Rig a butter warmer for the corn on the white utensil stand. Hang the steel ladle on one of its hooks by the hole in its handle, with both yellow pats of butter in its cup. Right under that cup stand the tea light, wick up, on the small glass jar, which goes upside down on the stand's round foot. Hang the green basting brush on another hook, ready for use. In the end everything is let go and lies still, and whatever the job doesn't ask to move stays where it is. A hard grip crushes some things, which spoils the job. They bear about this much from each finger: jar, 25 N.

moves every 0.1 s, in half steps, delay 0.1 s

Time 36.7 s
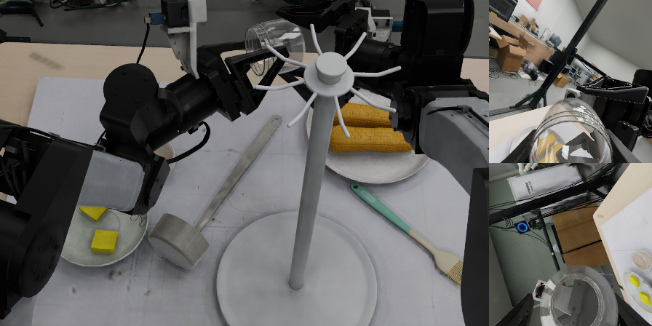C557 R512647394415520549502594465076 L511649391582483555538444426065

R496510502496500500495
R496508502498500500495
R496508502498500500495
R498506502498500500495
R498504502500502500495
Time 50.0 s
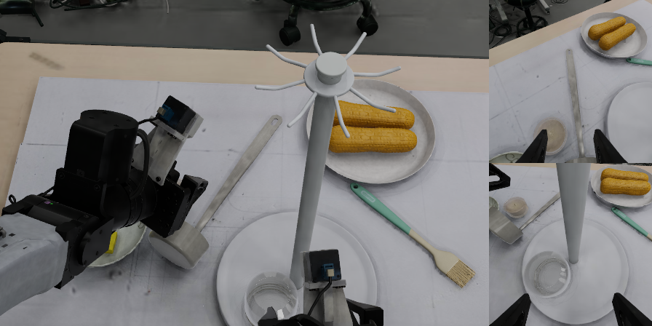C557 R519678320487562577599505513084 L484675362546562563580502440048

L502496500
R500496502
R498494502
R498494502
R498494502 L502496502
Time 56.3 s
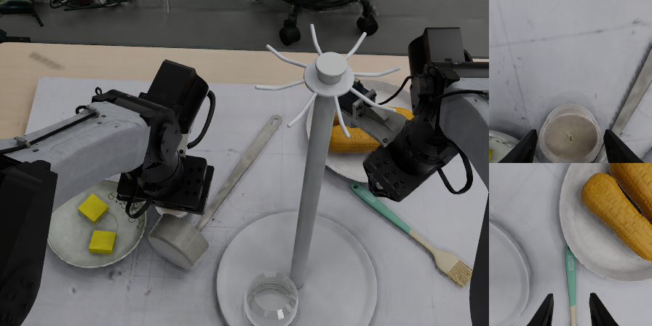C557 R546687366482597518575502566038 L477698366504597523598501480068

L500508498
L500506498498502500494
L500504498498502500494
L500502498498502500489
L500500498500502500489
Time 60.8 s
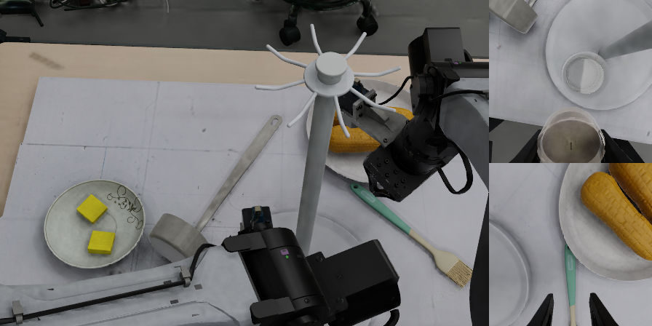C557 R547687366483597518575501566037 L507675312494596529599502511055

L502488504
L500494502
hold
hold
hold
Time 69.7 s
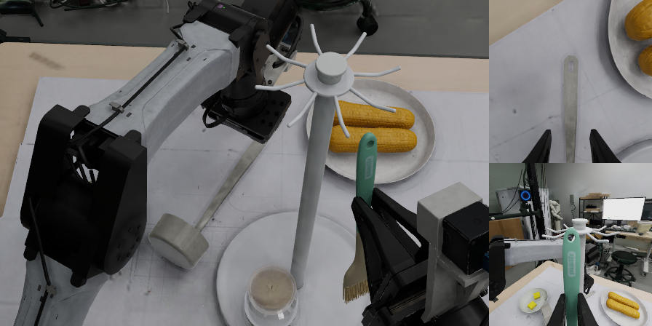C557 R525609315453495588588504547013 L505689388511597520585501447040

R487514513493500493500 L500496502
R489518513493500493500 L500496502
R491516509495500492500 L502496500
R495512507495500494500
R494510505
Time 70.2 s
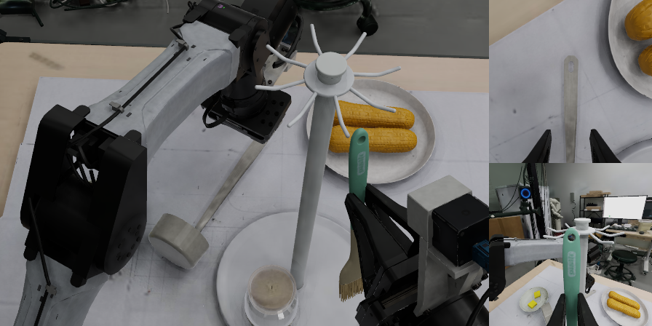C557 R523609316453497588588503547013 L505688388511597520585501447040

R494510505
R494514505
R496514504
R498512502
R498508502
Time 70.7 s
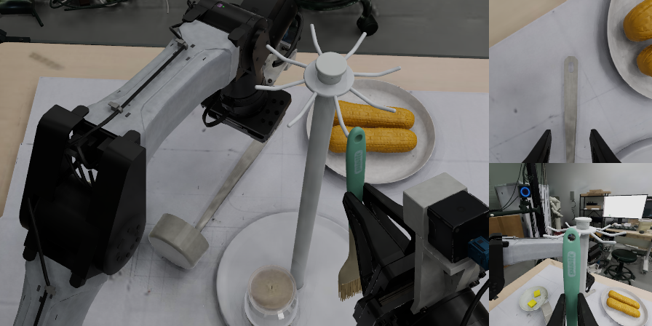C557 R523610317453498588588503547013 L505688388511597521585501447040

R498506500
R498504500
hold
hold
hold
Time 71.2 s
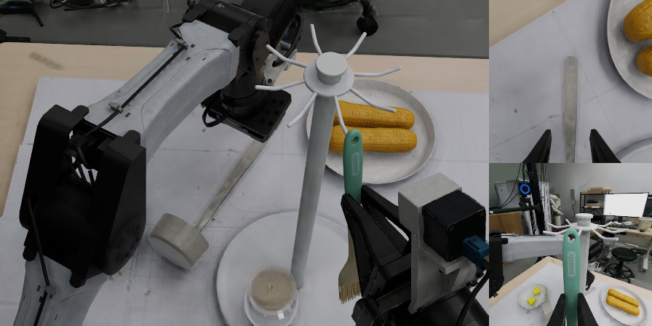C557 R523610317453499588588502548013 L505688388511597521585501447040

R498502502500500504500
R496506502499500506500
R494506505497500506500
R493508507495500507500
R489508509493500509500
R487508511491500511500
R491506507493500511500
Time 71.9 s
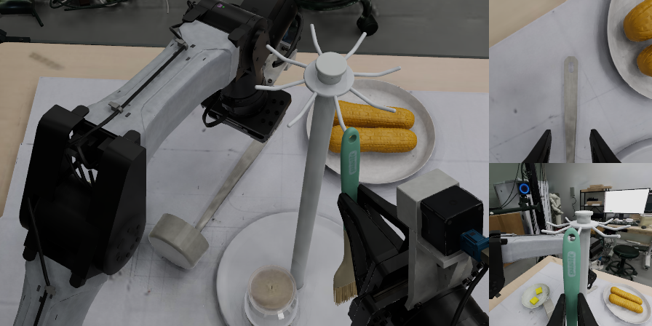C557 R522612318453502588588507547013 L505688388511597521585501447040

R494500505497500508500
R498496500499500506500
R498496500
R498496500
R500496500
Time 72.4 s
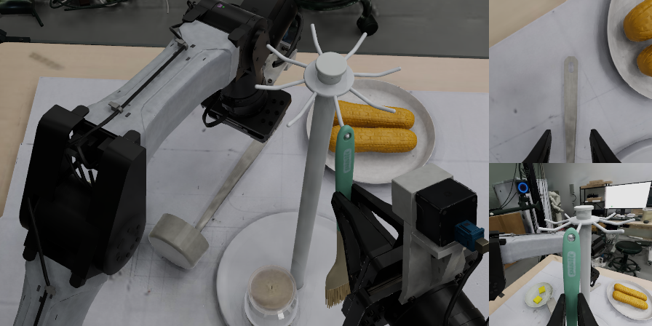C557 R521612318453503588588510547013 L505688388511597521585501447040

R500496500
R500496500
R500494500
R500496502
R500496502
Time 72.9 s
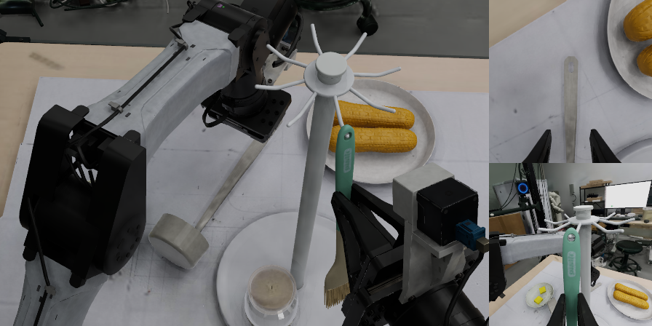C557 R521612318453502588588510547013 L505688388511597521585501447040

hold
hold
hold
hold
hold
R496494502508498503490 L505516510502500498500
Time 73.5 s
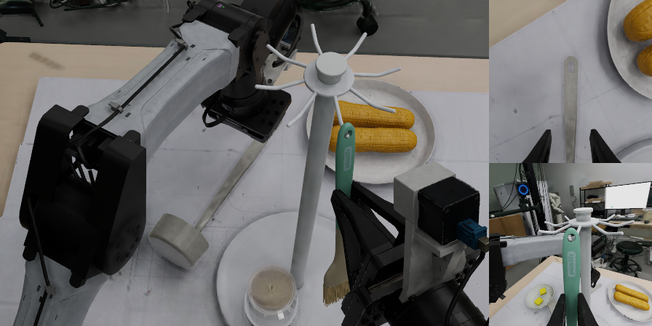C557 R521612319453502588588511547013 L505688388511597521585501447040

R495486507514498505490 L510530519506498495500
R493490511518498502490 L512546521
R497490510520500500490 L512558517
R499490510522502500490 L509558513
R499490510522502498490 L507564507498498500500
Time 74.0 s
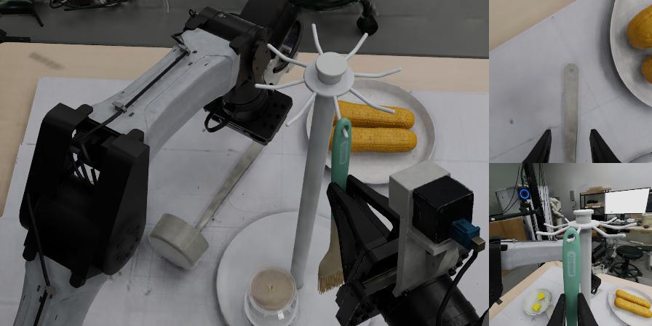C557 R520612321453496588588509547013 L506692390513596524585501448040

R501488508522502500490 L502562502
R501488506522502500490 L500560500494498503500
R501488506520502502490 L498562496492498503500
R502488504520502502490 L498556496492498503500
R502488504518502504490 L497558494490498505500
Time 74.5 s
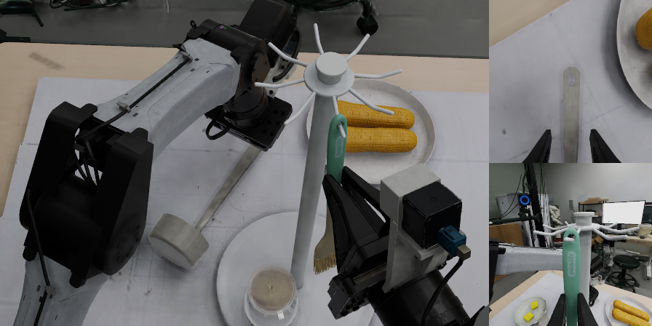C557 R520613323454488588588504546013 L506696391514596525585501448040

R500488502518500504490 L497558492490500505500
R500496504516502503490 L497556492490500505500
R503504508512504501490 L495554492490498505500
R503504506508502499522 L495552492490498505492
R502504504506502499522 L495552492490498505492
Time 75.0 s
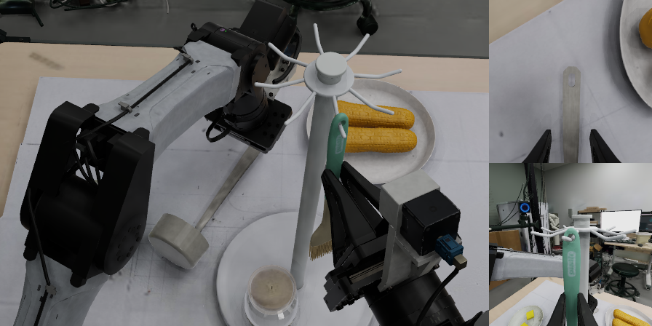C557 R520613325456481588589504546017 L506696391514596525585501448036

R500504500504500498517 L495552492490500505484
R496512500 L495552492490500505484
R496518500499500494500 L495546492490500505484
R496520502497500494500 L497526494494500503487
R498516502497500494500 L498518496494500503488
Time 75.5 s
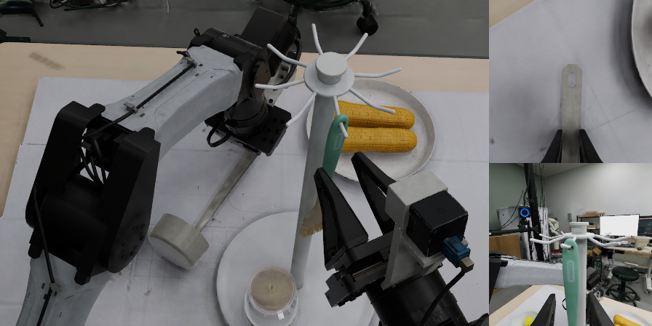C557 R520612325456479587589503545033 L506700391513596523585501448008

R500508500 L497518492494500503493
R500506500 L497518492494500503500
R500506500 L497518490492500501500
R500506500 L497518490492500503500
R500506500 L497518490492500503500
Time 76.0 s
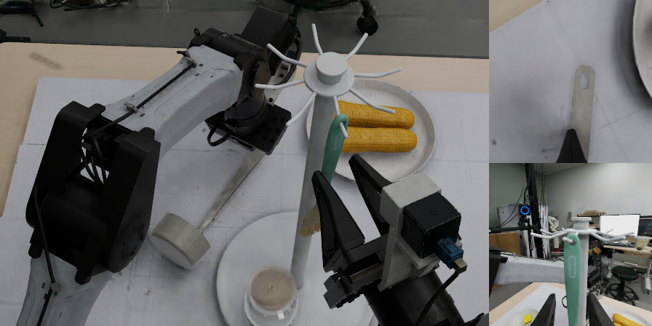C557 R520613325456480587589502546033 L506700391512596524585502448000

R511512491496504496500 L494490482494500501500
R521516484494508497500 L490460475
R528520477493510495500 L485434465
R521520486491510495500 L487430467
R517518484493506495500 L488408457506500495500
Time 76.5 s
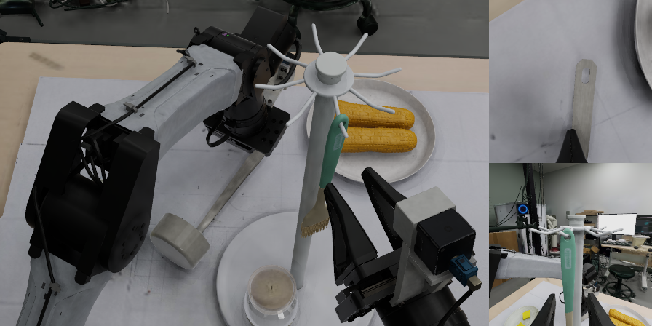C557 R523614321458481588590502544033 L504699388510598519585501448000

R514510479496504496500 L496388456517502488500
R515500469500500500500 L502368454527502484500
R512498475 L517376482530502481500
R526494496500512500500 L520384482534502479500
R539492511500520500500 L516398473534502477500
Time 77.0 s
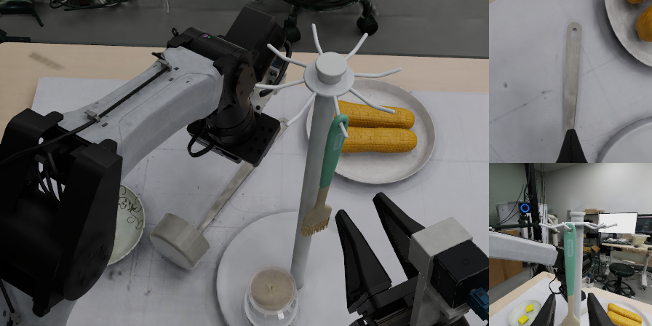C557 R525615317457481588590502544033 L502686378514596525585501448000

R550484516502526502500 L506400451534502477500
R543480512502522504500 L512398473534502479500
R543478508504520504512 L516388478540500474500
R549478512505524506512 L514392475542498474500
R558478515505528506507 L504398455540498474500
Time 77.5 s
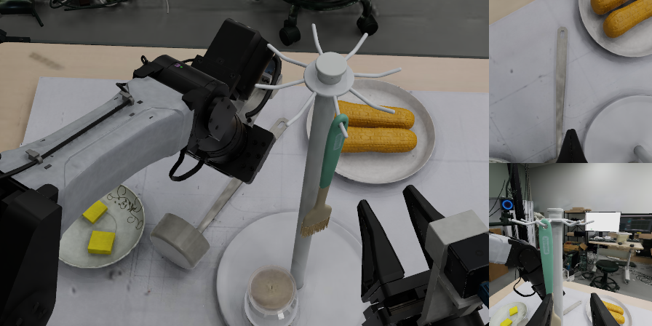C557 R533615321470482594595501530045 L501677367522591535585500447000

R541478508505520506500 L508404473536498477500
R541480506504520504500 L508398477540498474500
R547482508504522504500 L503400472542496474500
R557484511504528504500 L498398452542498474500
R543484508504522504500 L503404472538498479500
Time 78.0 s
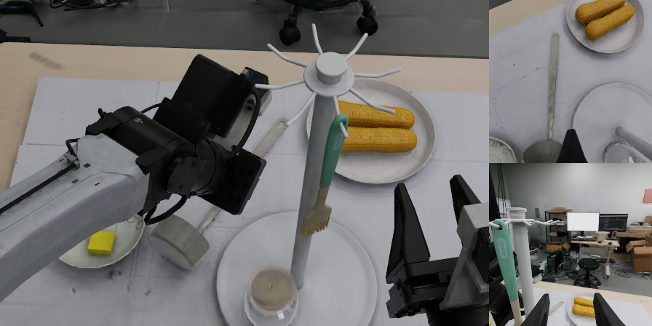C557 R543615324488482598599501512045 L500668355531582547585498447000

R516484501504508504500 L506400477540496476500
R504484498 L503404472540496476500
R502484498 L500406452540496476500
R502484498 L499390448546498472500
R502484498 L500384450548498470500
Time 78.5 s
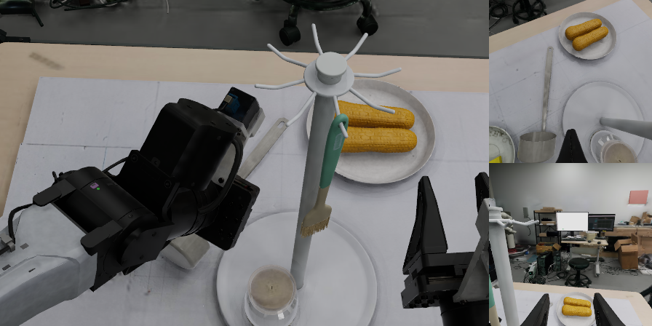C557 R545615325492482598600501509045 L500657345540569560583499445000

R502484498 L496390450546496470500
R502484498 L496392450544496470500
R502488498 L494394450544496470500
R502490498 L490394451542496470500
R502492500 L487394449541496468500
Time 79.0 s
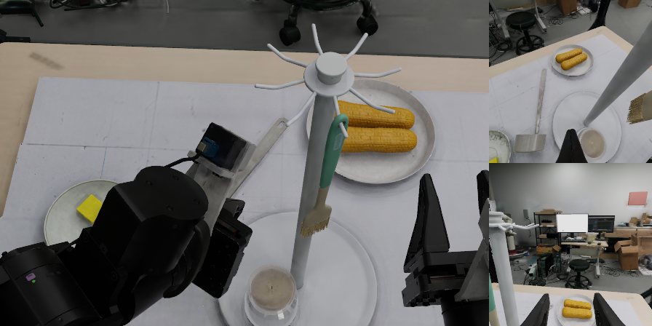C557 R545614324492481598600501508045 L501643331551550570581501441000

R500496500 L483392449541494466500
L481394449539494466500
L480388456537494465500
L480384460535494465500
L481388464533492465500
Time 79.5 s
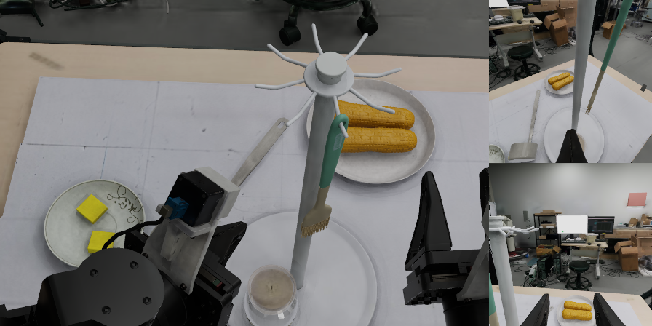C557 R545613324492480598600502508045 L502629319560528575578500437000

L480408478528492471500
L487414493524490474500
L492420505520490478500
L499420506520492478500
L500420504518494478500
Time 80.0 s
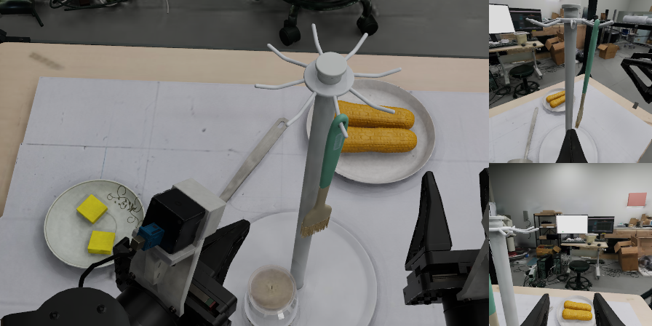C557 R545613324492480598600502508045 L503621316561515578578501438000

L500418500516496478500
L494414499516496476500
L492416499514498477500
L490422499514498477500
L490422499514498477500
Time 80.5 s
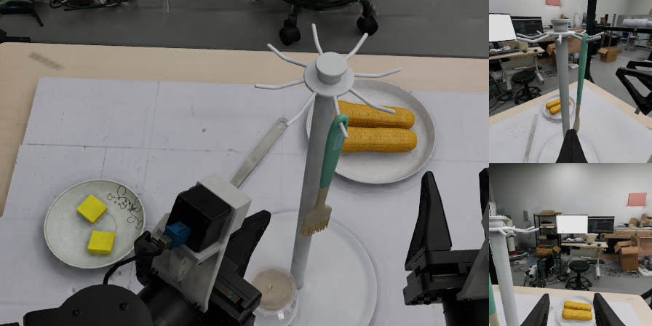C557 R545613324492480598600502508046 L507618316561511578579503438000

L490422499514498477500
L488428497512498479500
L484432497510498481500
L482436496508498481500
L482440496508498481500
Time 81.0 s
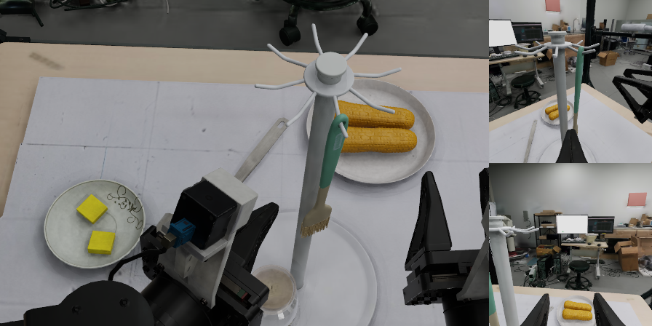C557 R545613324492480598600502508046 L508615317561508578578504438000

L482444496506498481500
L482444496507498483500
L482450498507498483500
L484462499505498488500
L492484499503498494500
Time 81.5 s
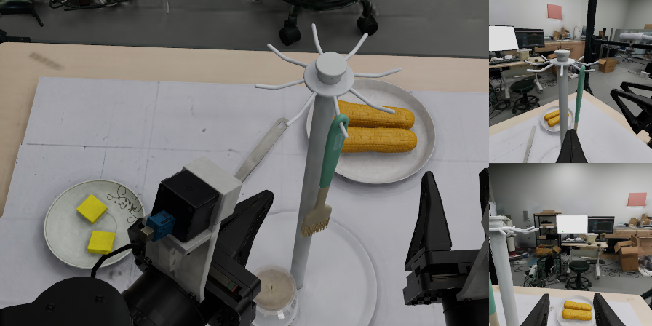C557 R545613324492480598600502508046 L506608316561501579579499439000

hold
L502504500
L502506500
L502508500
L502508500
L504508500
L502508500
L502506500
L502504500
L502506500
L496530518491500507500
L487552535483498512500
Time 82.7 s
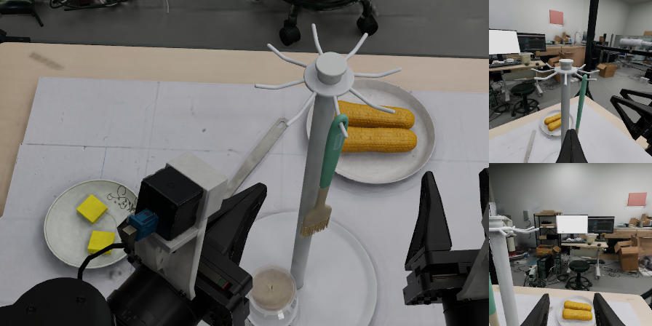C557 R545613324492480598600502508046 L506607316561500579579499439000

L484576550475498516500
L493564533479502514500
L496574526475506514500
L495582529471506515500
L487592539465504515500
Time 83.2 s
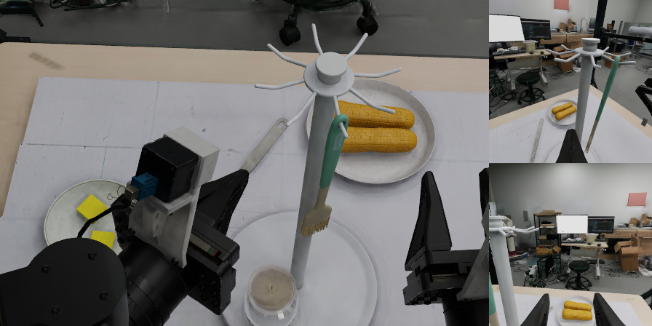C557 R545613324492480598600502508046 L501616325557512581582498443000

L488598543461502517514
L492602541459504518506
L495590533461506515500
L497582536463506515500
L502572540463506515508
